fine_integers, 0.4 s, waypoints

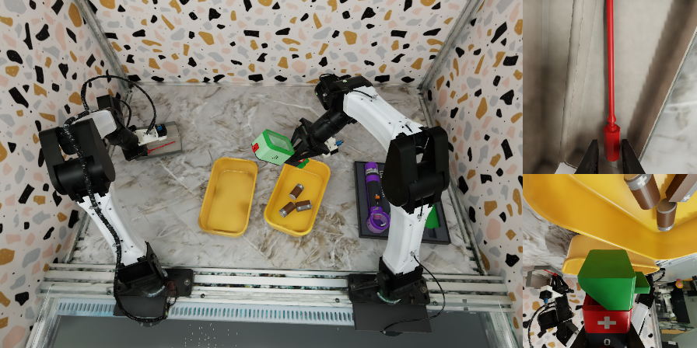R 318 -56 161, -26 67 -70, -95 -32 4, 27. L 418 432 22, 28 -5 -96, -86 -46 -22, 21. Camera -136 0 842, 50 3 -87, 3 -100 -2
31832,-5636,16148,-20677,15168,9068,2678,41789,43199,2181,-25677,15754,-4031,2081

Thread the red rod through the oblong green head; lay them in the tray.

31841,-5636,16155,-20678,15164,9066,1340,41853,42953,1904,-25676,15769,-4049,2182
